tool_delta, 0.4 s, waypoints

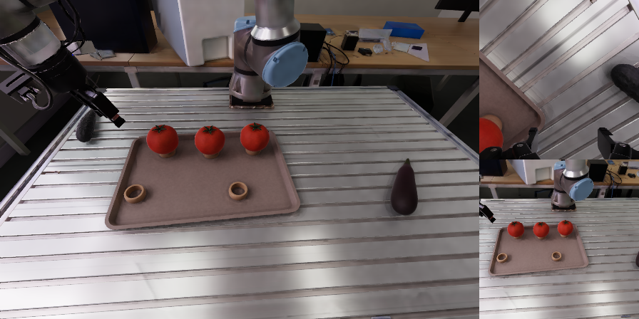R -314 308 431, 18 95 26, -83 0 56, 70. Camera 369, 2 72 69, 100 -3 0

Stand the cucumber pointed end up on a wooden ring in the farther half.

R504579503496554443499
